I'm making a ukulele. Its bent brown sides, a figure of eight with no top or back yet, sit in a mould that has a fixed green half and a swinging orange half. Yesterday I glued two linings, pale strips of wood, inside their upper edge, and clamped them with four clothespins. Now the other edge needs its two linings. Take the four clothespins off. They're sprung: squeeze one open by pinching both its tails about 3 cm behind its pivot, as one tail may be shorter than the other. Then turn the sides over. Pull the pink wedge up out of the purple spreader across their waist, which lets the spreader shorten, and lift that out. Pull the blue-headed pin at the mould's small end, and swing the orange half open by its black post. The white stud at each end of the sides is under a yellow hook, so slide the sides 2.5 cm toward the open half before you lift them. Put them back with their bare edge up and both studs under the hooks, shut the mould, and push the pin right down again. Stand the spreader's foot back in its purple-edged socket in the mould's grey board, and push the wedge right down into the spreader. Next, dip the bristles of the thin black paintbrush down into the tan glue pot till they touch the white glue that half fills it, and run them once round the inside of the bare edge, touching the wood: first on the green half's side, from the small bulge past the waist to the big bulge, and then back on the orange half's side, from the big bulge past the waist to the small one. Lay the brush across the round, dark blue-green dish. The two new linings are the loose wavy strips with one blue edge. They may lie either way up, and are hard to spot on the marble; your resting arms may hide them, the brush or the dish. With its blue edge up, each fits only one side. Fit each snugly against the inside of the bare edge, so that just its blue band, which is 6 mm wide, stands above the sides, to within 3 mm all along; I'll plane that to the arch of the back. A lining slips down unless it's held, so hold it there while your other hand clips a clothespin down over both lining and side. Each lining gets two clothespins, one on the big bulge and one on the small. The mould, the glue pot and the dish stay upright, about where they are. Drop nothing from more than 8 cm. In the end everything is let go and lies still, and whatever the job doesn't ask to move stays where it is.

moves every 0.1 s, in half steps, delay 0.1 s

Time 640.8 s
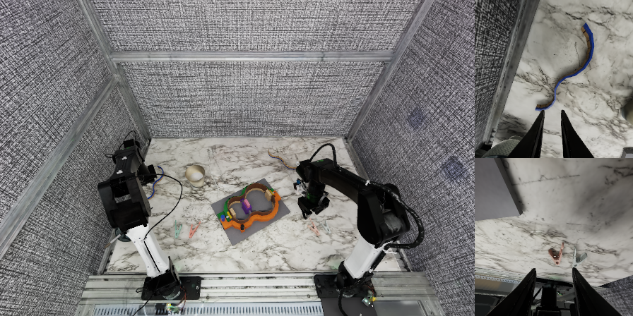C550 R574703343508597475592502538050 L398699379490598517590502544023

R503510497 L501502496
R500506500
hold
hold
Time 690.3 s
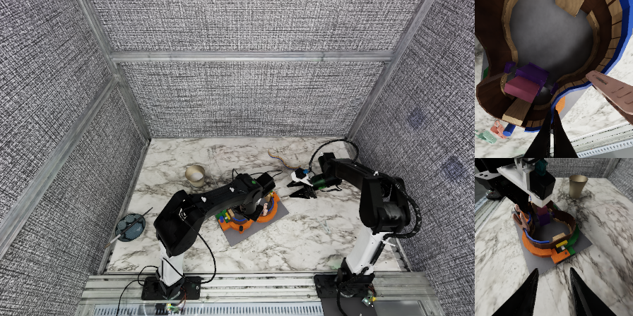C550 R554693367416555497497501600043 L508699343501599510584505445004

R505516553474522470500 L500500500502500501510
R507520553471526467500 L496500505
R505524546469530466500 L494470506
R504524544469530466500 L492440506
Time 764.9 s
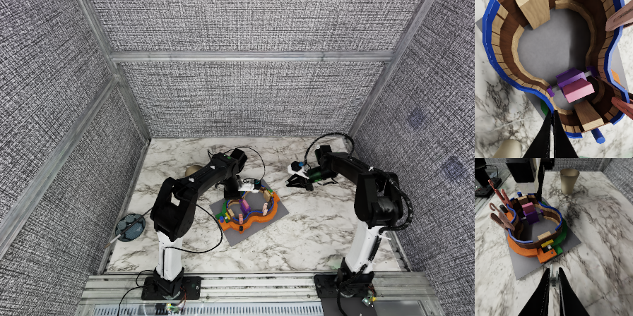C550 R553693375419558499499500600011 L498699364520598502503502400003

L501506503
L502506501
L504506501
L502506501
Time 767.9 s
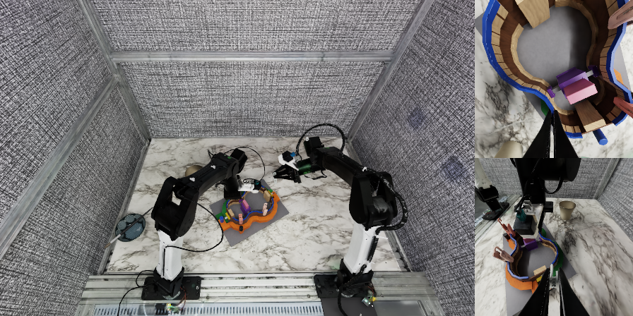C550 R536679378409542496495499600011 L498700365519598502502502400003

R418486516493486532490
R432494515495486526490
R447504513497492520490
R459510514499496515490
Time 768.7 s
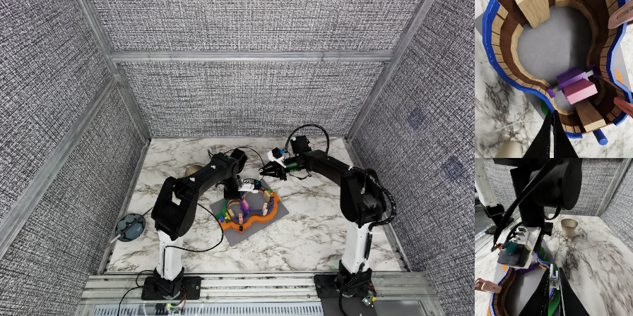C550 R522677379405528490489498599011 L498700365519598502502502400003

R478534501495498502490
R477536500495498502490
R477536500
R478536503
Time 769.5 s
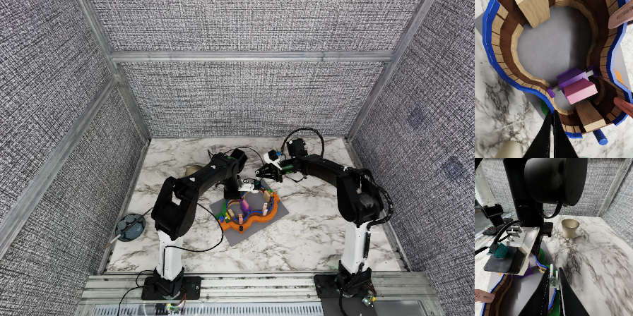C550 R519680379404527489488499599011 L498700365519598502502502400003

R491526501
R494524500
R496514501
hold
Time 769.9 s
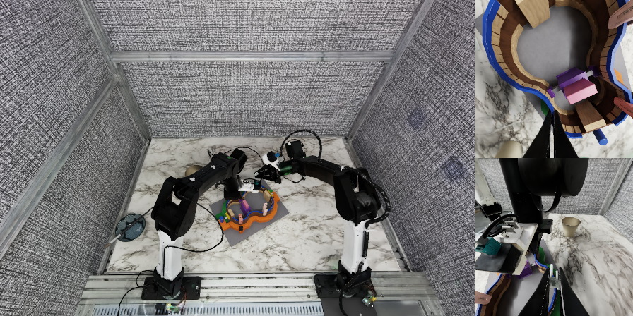C550 R518684379404527488488501599011 L498700365519598502502502400003

hold
R500496500
hold
hold
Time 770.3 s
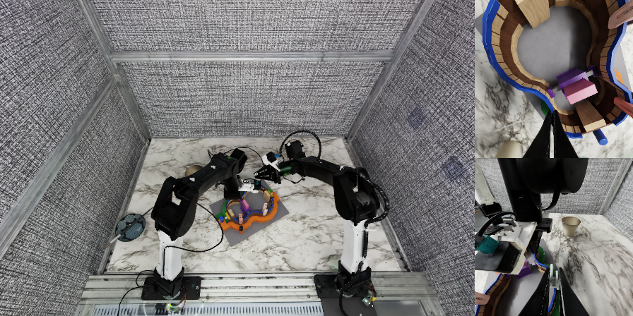C550 R518684379404527488488500599011 L498700365519598502502502400003

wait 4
R498500499
R496504501
R496508501
R496512501499498502490
R496518501
R497520501
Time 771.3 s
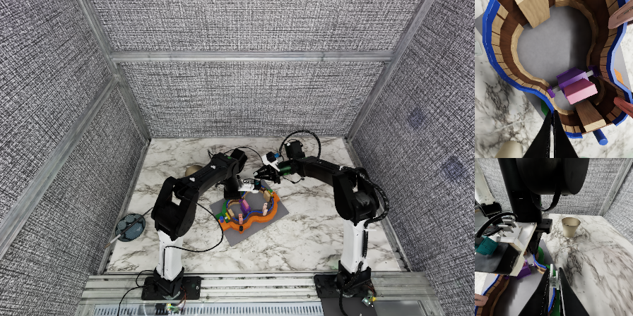C550 R517684380404526488487499599011 L498700365519598502502502400003

R498520499
R499518497
R499520497
R499524497
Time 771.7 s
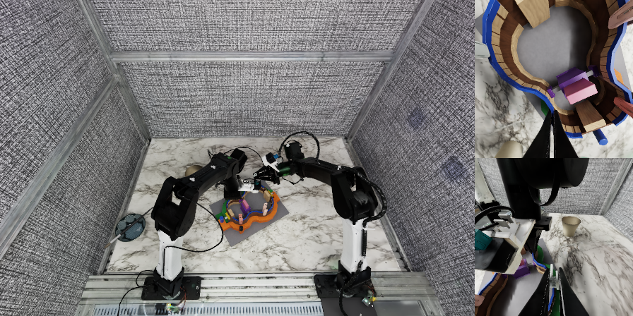C550 R517686380404526488487499599011 L498700365519598502502502400003

R501520498
R501516498
R501512498
R500512500
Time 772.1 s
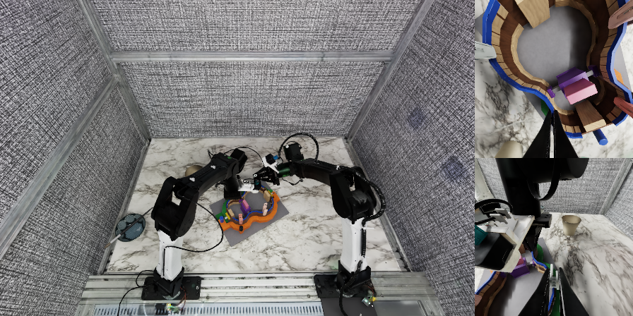C550 R517687380404526488487499599011 L498700365519598502502502400003

R499514502
R499514502
R499514502
R499514502
R499516502
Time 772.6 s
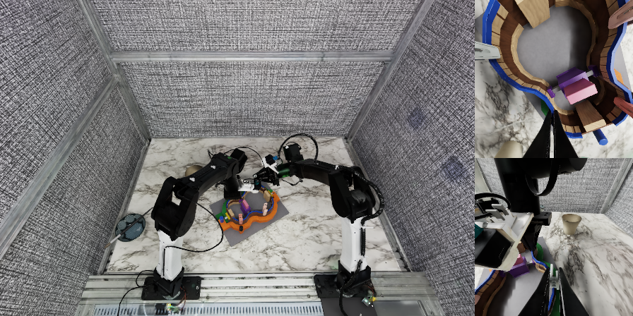C550 R517689380404526488487500599011 L498700365519598502502502400003

R500518500
R501516498
R501514498
R501512498
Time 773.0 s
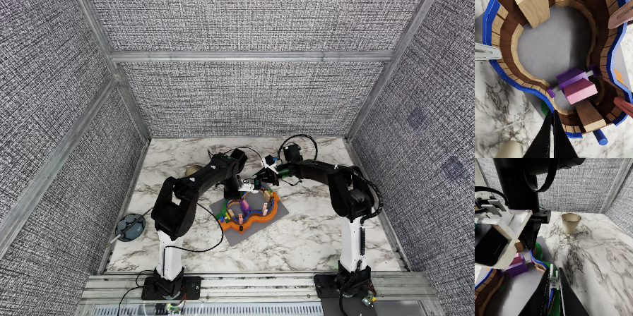C550 R517689380404526488487499599011 L498700365519598502502502400003

R501512498
R501510498
R501510498
R501510498
R501506498
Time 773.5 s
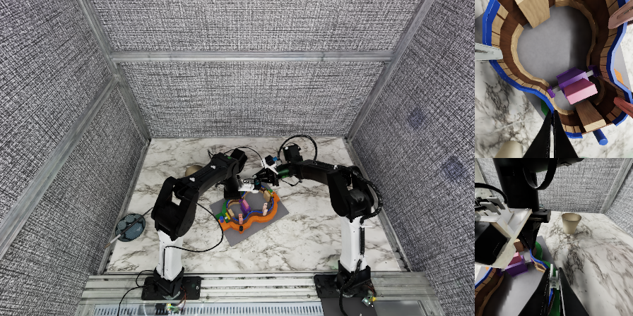C550 R517690380404526488487500599011 L498700365519598502502502400003

hold
hold
hold
R501500498500500500533
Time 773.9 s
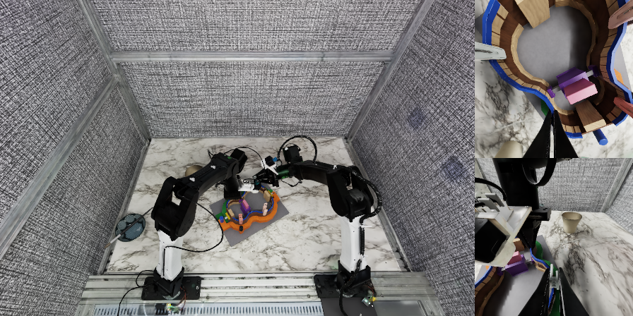C550 R517691380404526487487500599011 L498700365519598502502502400003

R500500500500500500533
R500500500500500500524
hold
hold
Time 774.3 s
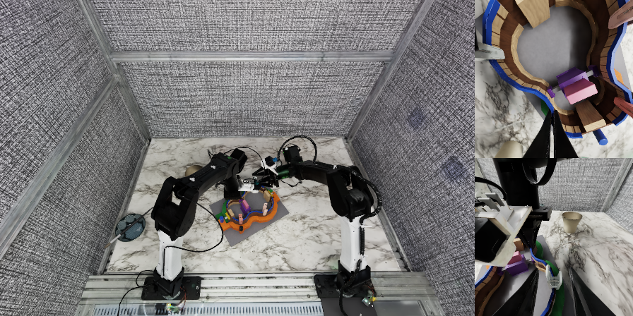C550 R517691380404526487487501599043 L498700365519598502502502400003

hold
R520490503
R539482505
R551476507
R561468513506500500500
R575478511510502491500
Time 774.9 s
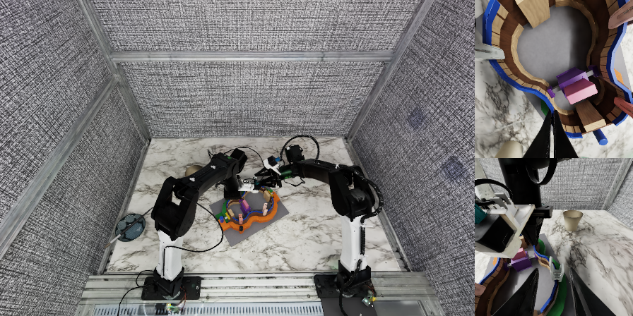C550 R522690381404526487487502599043 L498700365519598502502502400003

R583492503511502480500
R590508495508498471500
R589518488508496465500
R580524483505494466500
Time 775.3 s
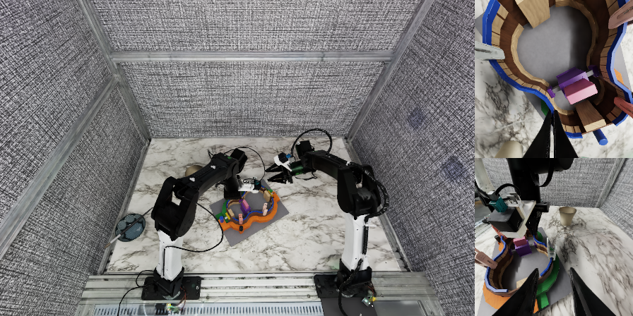C550 R535688384407535491489497599043 L498700365519598502502502400003

R555526476501492473500
R546524476498490476500
R541516478498490480500
R544510481498490482500
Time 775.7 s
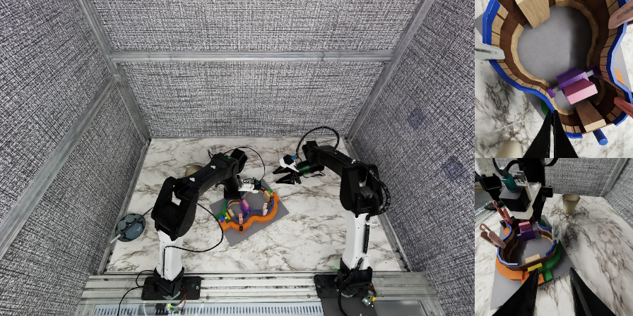C550 R541691381411544488486498599043 L498700365519598502502502400003

R544508483499492485500
R539506486499492485500
R533506484496492486500
R530504485498492487500
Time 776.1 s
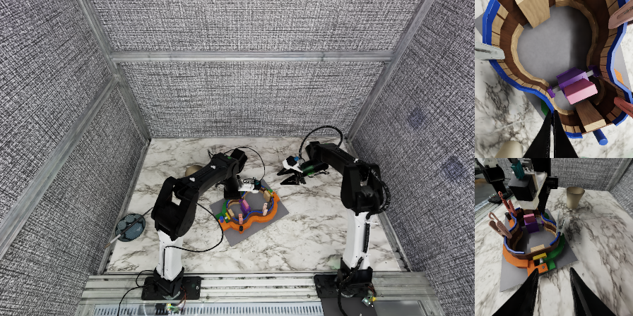C550 R546692380414549486483498599043 L498700365519598502502502400003

R530504485498492489500
R532504486496494488500
R527504488497494490500
R520502490496496492500
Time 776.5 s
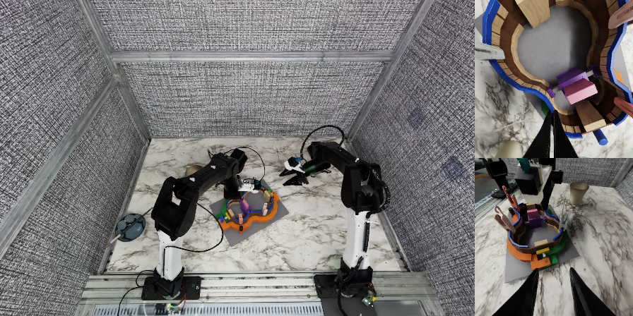C550 R549693380416551484481498598043 L498700365519598502502502400003

R514500490496496494500
R513500492496498494500
R513498494498498495500
R513498494498498495500
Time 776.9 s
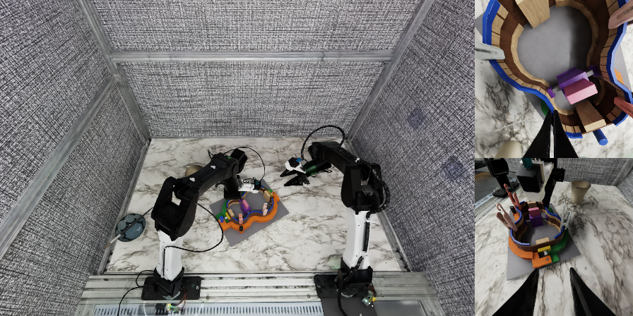C550 R549693379416552483480499598043 L498700365519598502502502400003

R510498495
R508500496
R504502495
hold
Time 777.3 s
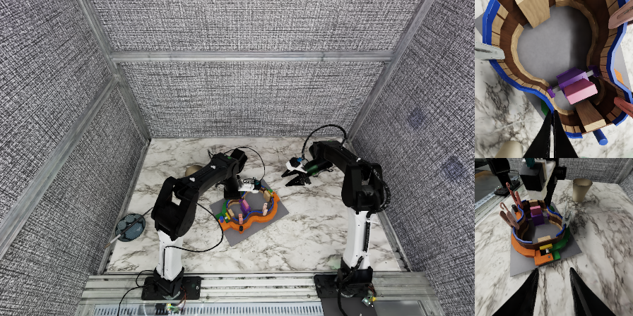C550 R551693379417553482479500598043 L498700365519598502502502400003

hold
hold
hold
L500500500500500500514
L500500500500500500513
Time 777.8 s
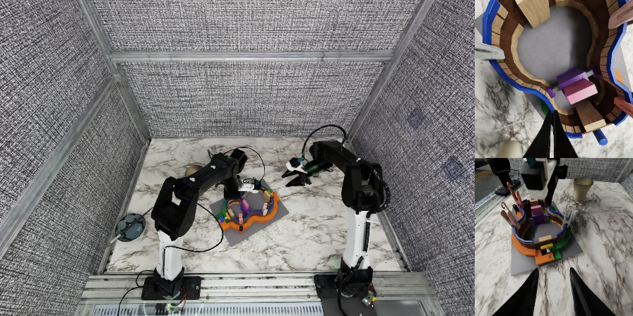C550 R551693378417554482479500598043 L498700365519598502502502400004

L500500500500500500510
L502500507
L502500507
L502500507
L502468505
L502438505
L484426503499488502536
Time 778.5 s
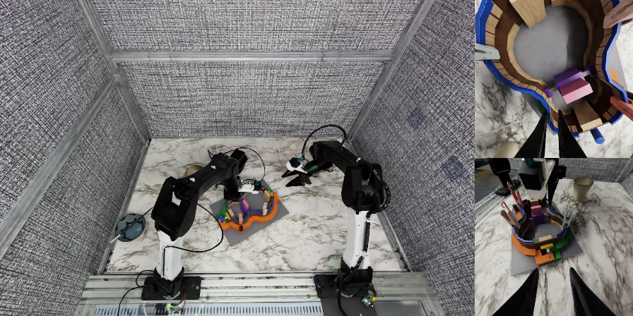C550 R551693378417554482479500598043 L497699364518598501501501400014

L470422500496476501536
L449444489490464503520
L433458485488454504500
L429460484492450504500
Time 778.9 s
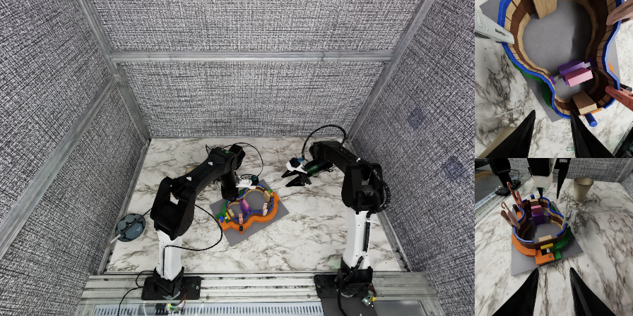C550 R551693378417554482479500598043 L491695365514599499515497401049

L429464480492448504500
L432466477492448504500
L434468477492446504500
L436470478492446506500
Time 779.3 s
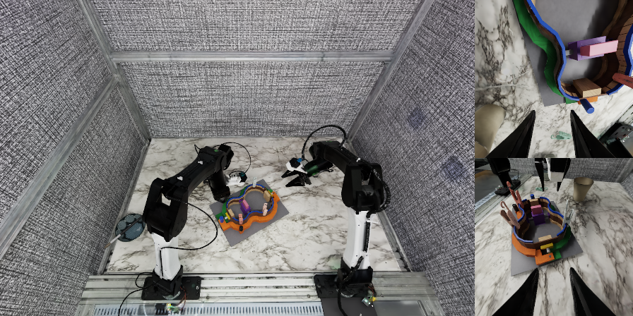C550 R551693378417554482479500598043 L479695362509600496539493408049

L434472475494446506500
L437472474494446506500
L436472472494446506500
L436472472494446506500
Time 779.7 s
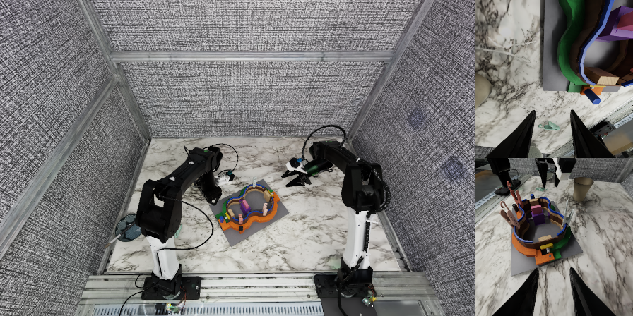C550 R551693378417554482479500598043 L468696359504600492562491422049

L436476472494448506500
L437478468494448506500
L439478468494448506500
L441480467495448509500
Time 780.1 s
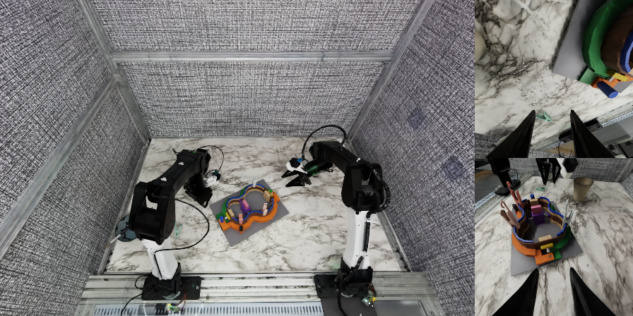C550 R551693378417554482479500598043 L457697355501599487580491441049

L441482467495446509500
L442486465495446509500
L443488463493446508500
L447490465495450509500
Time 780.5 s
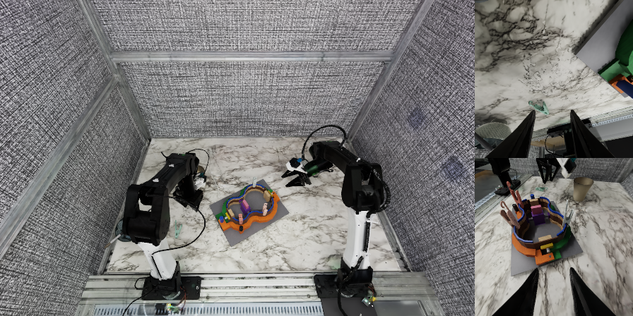C550 R551693378417554482479500598043 L447699349500598482593494464049

L453490469495454509500
L464488475497462508500
L472488484500470506500
L479490487502476505500
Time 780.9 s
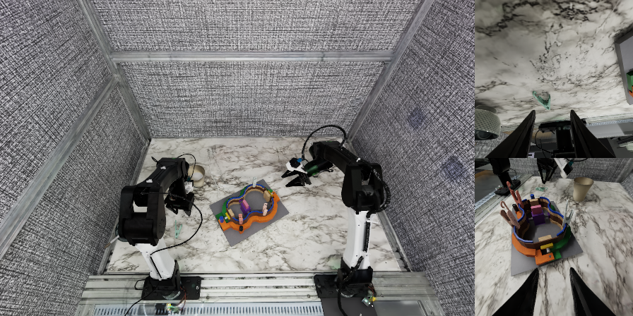C550 R551693378417554482479500598043 L441702345499597476599497484049

L482490490503480503500
L486488493505482504500
L486486497506482502500
L488486498506484502500
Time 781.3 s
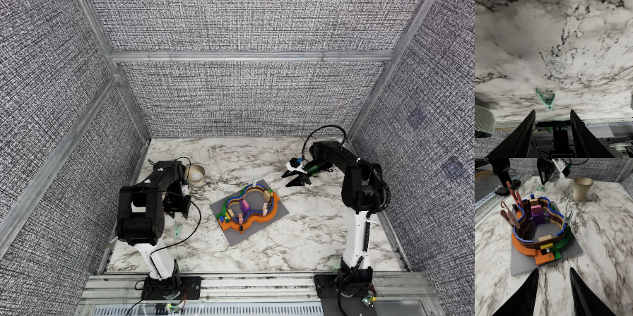C550 R551693378417554482479500598043 L438704342498597474600499491049

L486486497506484502500
L488486498504486501500
L494484500506490502500
L497480501506494500500
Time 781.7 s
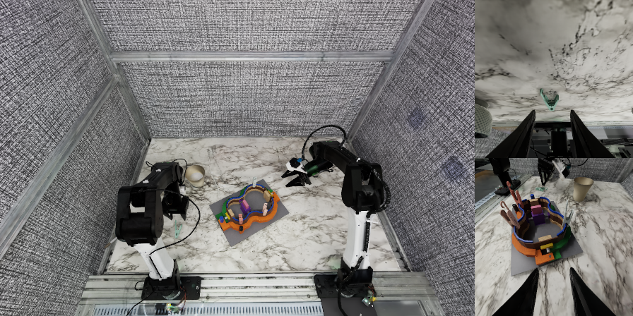C550 R551693378417554482479500598043 L436705342499596474600501497049

L499480502504496499500
L499478502504496499500
L499478502504496499500
L499478502504496499500
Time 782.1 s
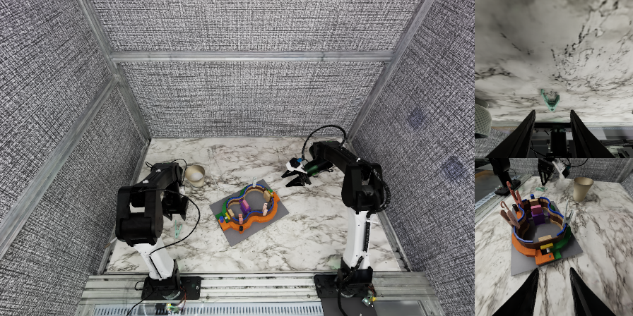C550 R551693378417554482479500598043 L436705341499597474600501498049

L499480502
L501486503
L501494503
hold
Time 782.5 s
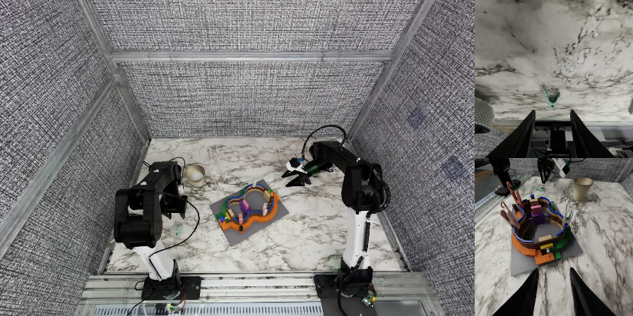C550 R551693378417554482479500598043 L436703342499597476600501499049

hold
hold
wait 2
L501528492500504500500
L500558481502506501500
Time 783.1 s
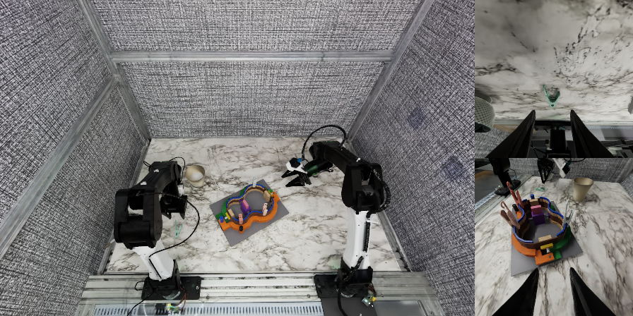C550 R551693378417554482479500598043 L436703342499597476600501499049

L500568477500506500500
L498568480503506499500
L498560495506506500500
L498546499506506500500
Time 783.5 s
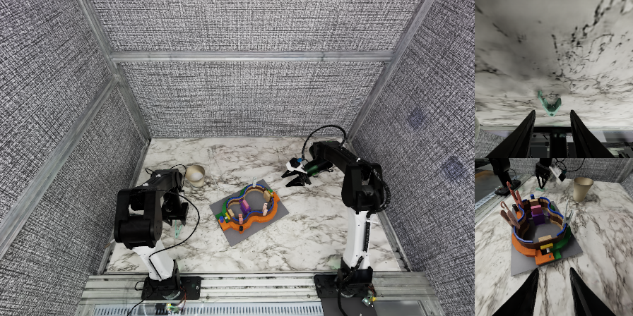C550 R551693378417554482479500598043 L436711337499597475600501499049

L498532499504506499500
L499522504
L498518499
L500516494
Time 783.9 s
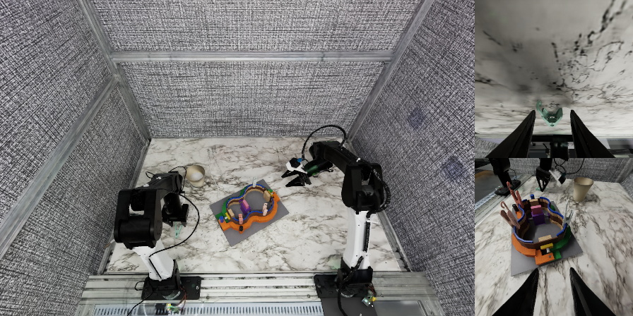C550 R551693378417554482479500598043 L436713338499597478600501498049

L501516492
L501514492
L499510496497502501460
L501506498497500501460
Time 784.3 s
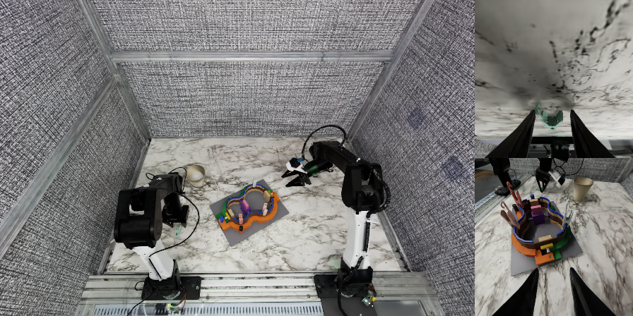C550 R551693378417554482479500598043 L436715337499597477600500497032

L501504498497500501468
L503502499498500499486
L503502499498500499488
L501502498498500499488
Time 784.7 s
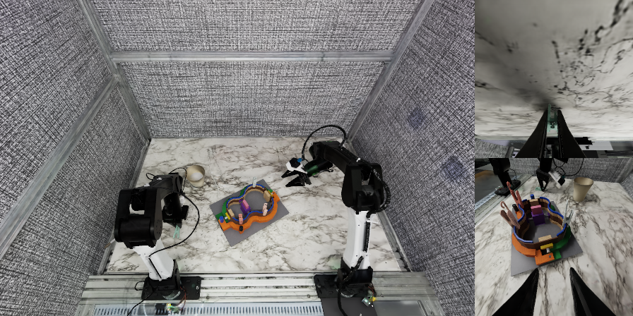C550 R551693378417554482479500598043 L435715337498597477600501496013

L501502498498500499488
L501468498
L503432499
L501434498
L502444501
L502464494
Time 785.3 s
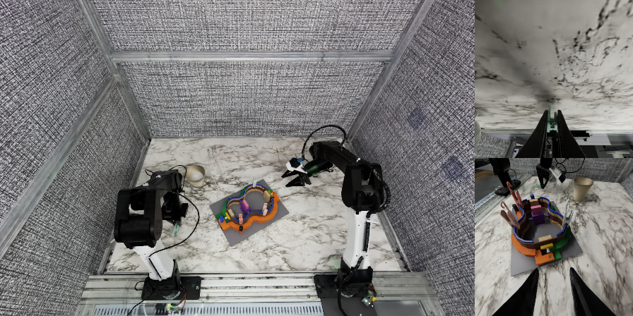C550 R551693378417554482479500598043 L435710338498597475600501496013

L502472494
L500474500
L501474503506498500490
L501478504506500500490
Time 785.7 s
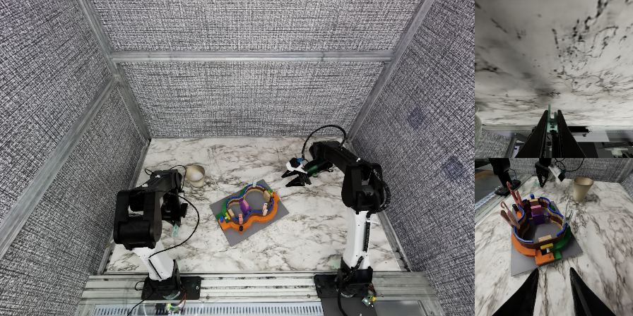C550 R551693378417554482479500598043 L435709336498597474600501496013

L500484506
L499494504
hold
hold
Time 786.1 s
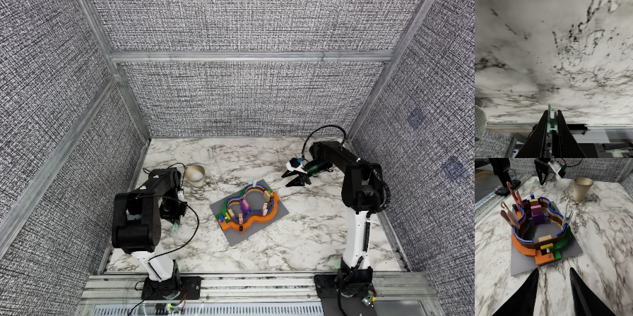C550 R551693378417554482479500598043 L435707337498597476600501496013

hold
L516492516515502493490
L532482530529504484490
L547476542541508478490
L557480545544512475490
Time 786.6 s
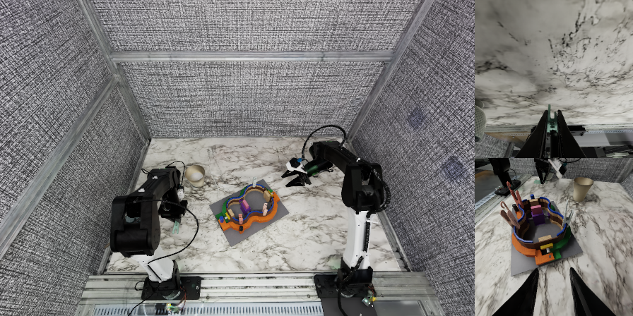C550 R551693378417554482479500598043 L438703340503599487600497496013

L561486544545516473490
L560490548546516471490
L558486552548518472490
L560482554548518472490
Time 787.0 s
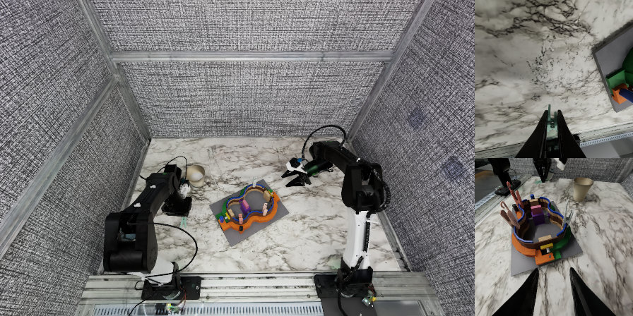C550 R551693378417554482479500598043 L446700344515599506598486488013

L561478557550522473490
L563476556551522473490
L562472553551524473490
L564468554554524472490
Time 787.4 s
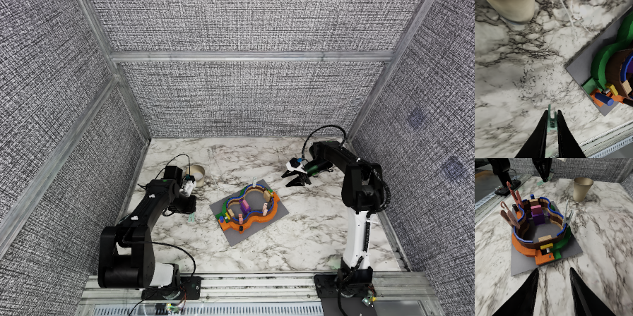C550 R551693378417554482479500598043 L454697349528593525594478475013

L562462553554526472490
L563460551556528473490
L564456547555530475490
L565454545557530475490
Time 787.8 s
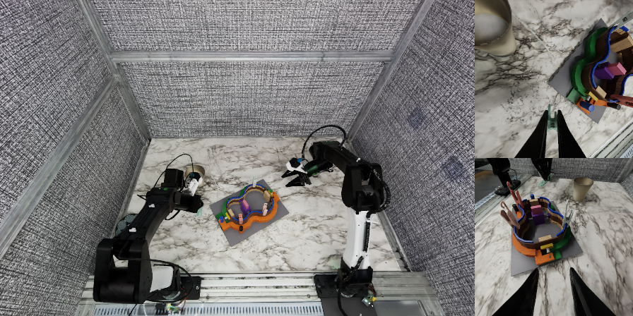C550 R551693378417554482479500598043 L462693354542582540588474461013

L564450541557530475490
L563448539559532476490
L562446536559532476490
L561442532560534478490
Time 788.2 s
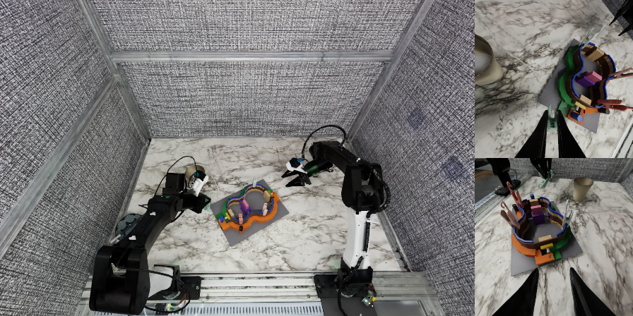C550 R551693378417554482479500598043 L470689357556567549579475445013

L560442527560534478490
L560438523562534479490
L559438518562534479490
L559438514564536480490
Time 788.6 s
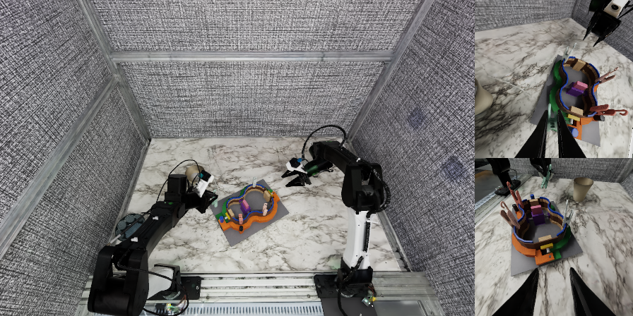C550 R551693378417554482479500598043 L478685359568551552568481430013

L558442509564536480490
L556450504563536482490
L551472507551528486490
L544486513539520490490
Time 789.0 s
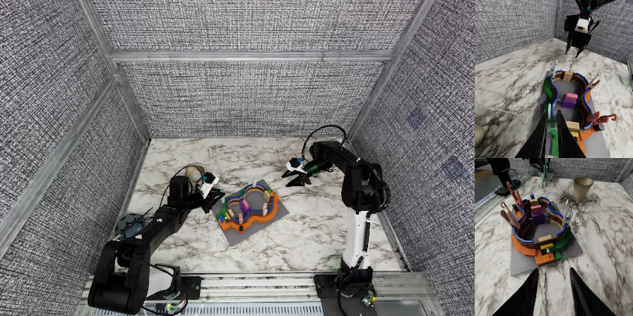C550 R551693378417554482479500598043 L485681359580533551556492417013

L537490517532512492490
L523488512525508494490
L518490510521504494490
L515494512516502495490
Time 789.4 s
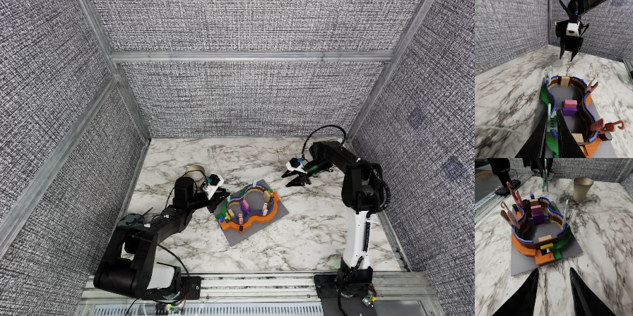C550 R551693378417554482479500598043 L489681361582528549552498415013

L518504510514502496490
L515508512510500497490
L513508511510500497490
L511504512510498497490
